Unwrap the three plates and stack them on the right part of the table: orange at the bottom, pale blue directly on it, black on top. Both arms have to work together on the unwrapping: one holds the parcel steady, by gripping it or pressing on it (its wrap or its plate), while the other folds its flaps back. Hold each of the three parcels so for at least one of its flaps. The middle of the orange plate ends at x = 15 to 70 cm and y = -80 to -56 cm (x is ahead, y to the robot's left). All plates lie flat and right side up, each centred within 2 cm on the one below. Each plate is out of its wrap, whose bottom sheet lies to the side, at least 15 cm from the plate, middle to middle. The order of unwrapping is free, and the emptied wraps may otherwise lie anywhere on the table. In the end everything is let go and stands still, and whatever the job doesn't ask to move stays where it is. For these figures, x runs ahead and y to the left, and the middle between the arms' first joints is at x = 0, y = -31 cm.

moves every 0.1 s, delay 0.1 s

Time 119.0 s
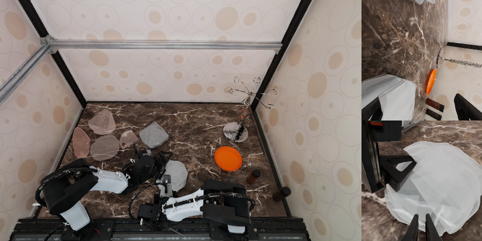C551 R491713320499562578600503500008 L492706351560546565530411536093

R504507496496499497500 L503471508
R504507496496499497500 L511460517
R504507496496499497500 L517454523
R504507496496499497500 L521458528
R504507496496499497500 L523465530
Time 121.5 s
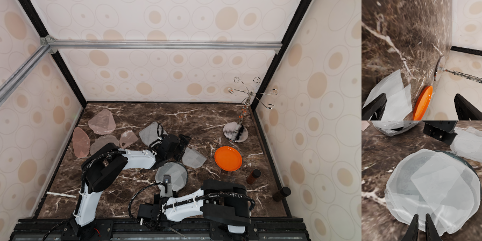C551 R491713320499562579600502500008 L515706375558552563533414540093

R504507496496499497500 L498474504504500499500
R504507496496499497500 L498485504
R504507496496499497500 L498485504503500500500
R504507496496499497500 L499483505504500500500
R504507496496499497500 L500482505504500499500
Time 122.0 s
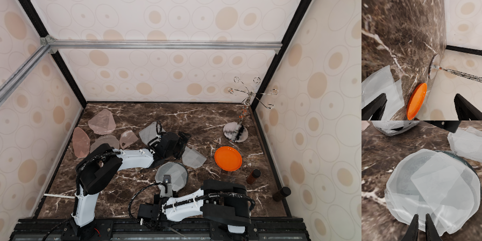C551 R491713320499562578600502499008 L514702375559550563532414539093

R504507496496499497500 L500483504503500499500
R504507496496499497500 L501485504503500498500
R504507496496499497500 L501490503
R504507496496499497500 L501496502
R504507496496499497500
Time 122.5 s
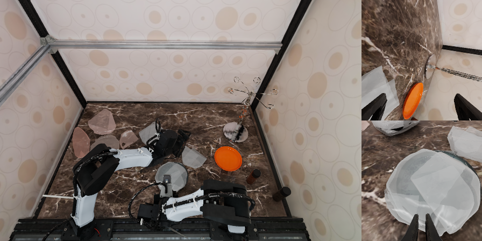C551 R491713320499562578600502499008 L514698376559548564531412537093

R504507496496499497500
R501500497496499497500 L498498495500507500500
R498494499496499497500 L495497489500515500500
R499486499496499497500 L491497483500522500500
R499478499497499498500 L490501476500526501500
R497471500499495494500 L492506471499529501500
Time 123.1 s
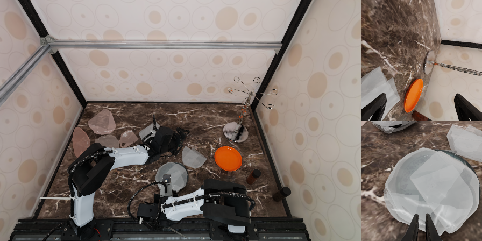C551 R492713320501564576600499499008 L511695376566547559534412532093

R494465503501491491500 L495508468499531501500
R490463507503486488500 L495509466499532502500
R485461510506484488500 L493510465498532502500
R483460512507482489500 L493510463498532502500
R481461513508482489500 L492511462497532502500
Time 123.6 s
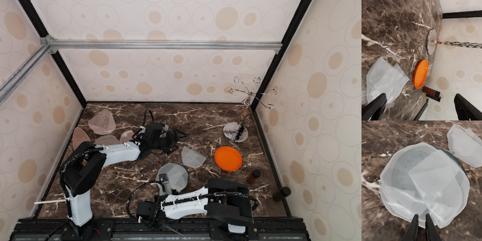C551 R494711318506570571597479513008 L508694370581546535543411517093

R480462514508481489500 L491510462497532502500
R479463515509481489500 L491506463497532501500
R479464515509481490500 L492502465498532500500
R479465515509481490500 L492503465497532500500
R478465515509481490500 L490508464496532501500
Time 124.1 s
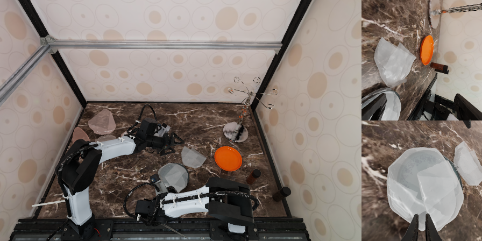C551 R493710319507570571583457535008 L504693362588547507548412500093

R477465515509482490500 L488514463494532502500
R476465515509482490500 L486521461492532503500
R477467515509481490500 L484522459491532503500
R479470515509481489500 L483520458490531503500
R479472515509481488500 L482517457490531502500
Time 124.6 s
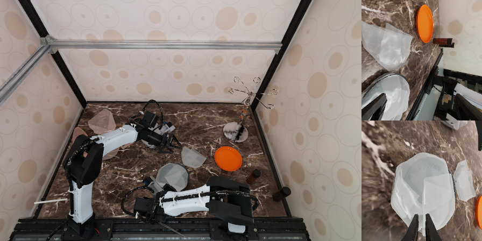C551 R491708320506570571561441553008 L501692356584550478546413479093

R478473516509482489500 L480514457489530502500
R477473516509482490500 L480512457488529502500
R477474515509487495500 L482510462488521502500
R477475515509486495500 L486508468487513502500
R476476515509485494500 L490506474487507502500
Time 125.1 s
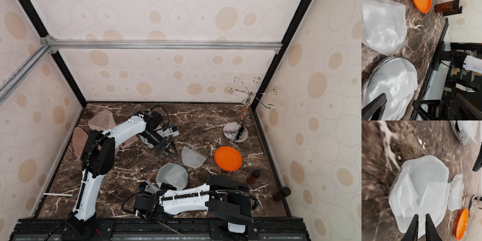C551 R490709321506570571533431565008 L496694348572552453538415464093

R476478515509484492500 L494506483489503502500
R476480515509483490500 L497508487489501502500
R476482515509486493500 L498509489489500503500
R477482515509489497500 L499508490490500502500
R476481515509491500500 L499504493492500501500
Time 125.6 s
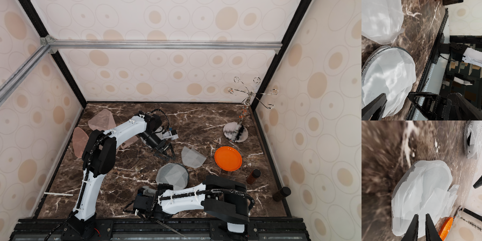C551 R489711322506570571505428569008 L494695345569550448537414466093

R477482514509492502500 L500500495495500500500
R478482514509493503500 L501498497
R480481513509496505500 L501498499
R483480512509498506500
R485480511508499506500
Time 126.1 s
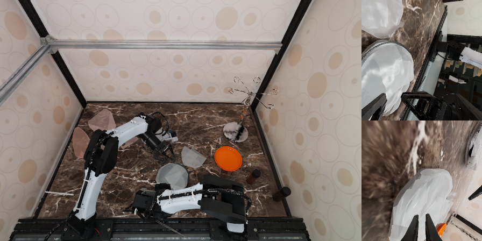C551 R487713323504569572494428569008 L494696343569547445538412472093

R485479511508500507500
R486479511508500507500
R487480511508501507500
R489481510508501506500
R491483508506501505500
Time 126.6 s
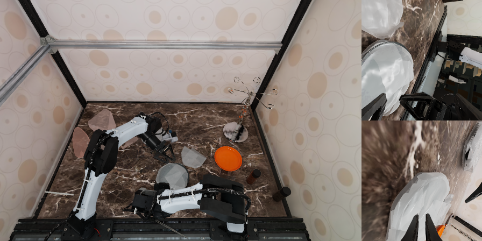C551 R485712324502568574495427568008 L494695343569547445538412472093

R494487505504501504500
R497491502502501502500
R499494501
R500497500
R502499499
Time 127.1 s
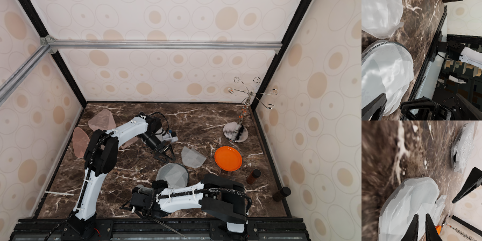C551 R482708326500564577498423564008 L494695343569547445538412472093

R503501499
R502501499
R501501499
hold
hold
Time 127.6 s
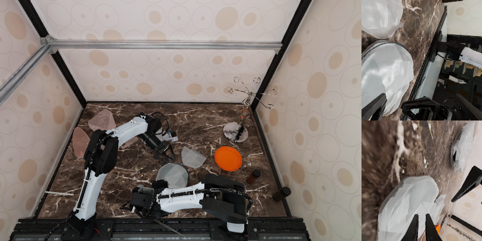C551 R483708326501564577497423564008 L494695343569547445538412472093

hold
hold
R501507497500499501500
R502512496500498501500
R503515495500497501500
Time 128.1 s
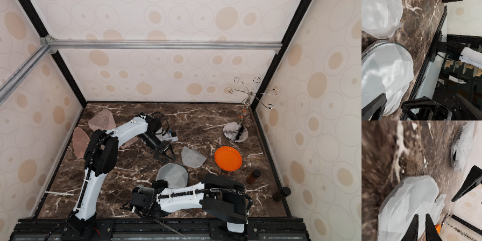C551 R483708326500564577498423564008 L494695343569547445538412472093

R504517496
R502515497
R500512498
R501514496
R502516495499498497500
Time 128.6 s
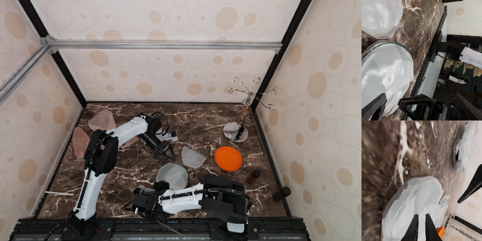C551 R483710325498563577501423563008 L494695343569547445537412471093

R503516495499498497500
R504517494499498496500
R504519493499498496500
R505519493499498495500
R505518494499498496500
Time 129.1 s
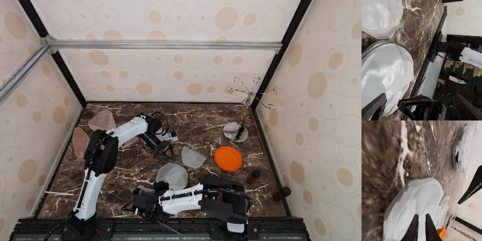C551 R483711325497563577502423563008 L494695343569547445538412471093

R505517495499498496500
R505516495499498496500
R505515495499498496500
R505515495499498496500
R504513496499499496500
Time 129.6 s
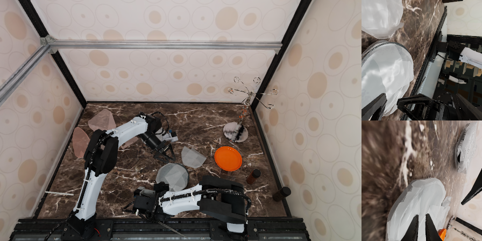C551 R484713324497563577500423563008 L494695343569547445538412471093

R502508498499499497500
R502508498498499497500
R502508498497499498500
R502508497497499498500
R502507497497499498500
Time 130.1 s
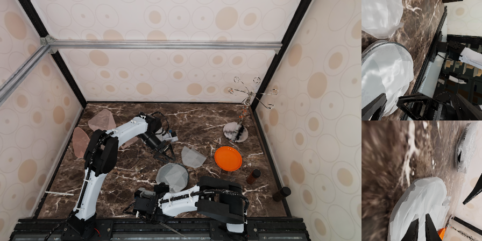C551 R483713324498562579500421562007 L494695343569547445538412471093

R503507498497500498500
R503506498497500498500
R502506498497500498500
R502506497497499498500
R502506497497499498500
R502506497497499498500
R503506498497500498500
R503506498497500498500
R502506497497500498500
R502506497497500499500 L502508498501498500500
R502506497497500499500 L504515496501496500500
R502506498 L504519495500495500500
R502506498497500499500 L504510497501496499500
R502506498497500499500 L506503501503498497500
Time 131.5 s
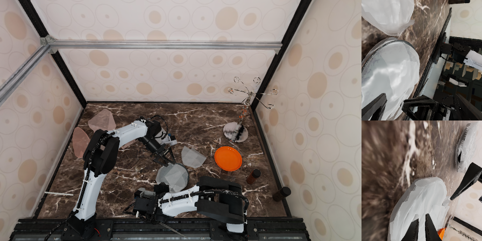C551 R483713324498562579499421561007 L494702342570548446541412475093

R502506497497500498500 L505500501504499497500
R502506497497500499500 L503500499503500497500
R502506497497500499500 L502502497
R502506497497500499500 L501501496
R503506498497500498500 L501503496
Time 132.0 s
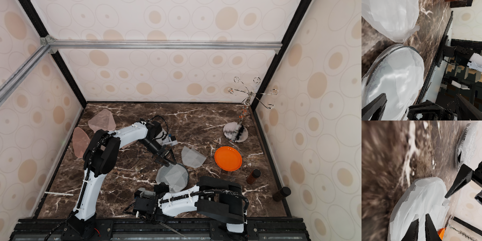C551 R483713324498561579499421561007 L495705343571548449540413473093

R503506497497500498500 L501505495
R502506497497500499500 L501503495
R502506497497500499500 L501502495
R502506498497500499500 L500501495
R502506497497500499500 L500501495
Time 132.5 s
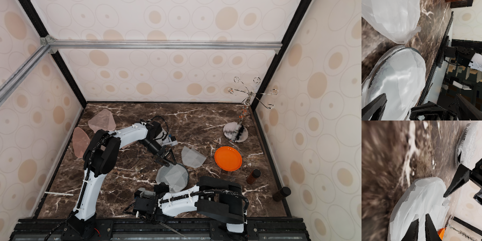C551 R483713324498561579499421561007 L495706343571548449539413472093

R503506497497500499500 L500501495
R503506497497500498500 L500501495
R503506497497500498500 L500501495
R503506497497500499500 L500501496
R502506497497500499500 L500502497
R502506498497500499500 L500502497
R502506497497500499500 L500501497
